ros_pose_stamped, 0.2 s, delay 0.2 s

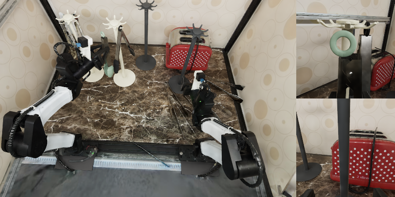R 341 -246 200, 99 16 0, 16 -99 0, 68. L 386 169 321, 80 -60 9, -60 -80 4, 27. Camera -158 -40 862, 48 0 -88, 4 -100 2
right_pose: {position: {x: 0.3408, y: -0.2456, z: 0.2001}, orientation: {x: -0.705, y: -0.057, z: -0.704, w: 0.059}}
right_gripper: {position: 0.0680}
left_pose: {position: {x: 0.3855, y: 0.1692, z: 0.3211}, orientation: {x: 0.643, y: -0.202, z: 0.697, w: 0.246}}
left_gripper: {position: 0.0271}

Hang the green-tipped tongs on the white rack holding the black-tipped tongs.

right_pose: {position: {x: 0.3407, y: -0.2456, z: 0.2000}, orientation: {x: -0.705, y: -0.057, z: -0.705, w: 0.060}}
right_gripper: {position: 0.0682}
left_pose: {position: {x: 0.3813, y: 0.1689, z: 0.3396}, orientation: {x: 0.619, y: -0.206, z: 0.717, w: 0.245}}
left_gripper: {position: 0.0000}
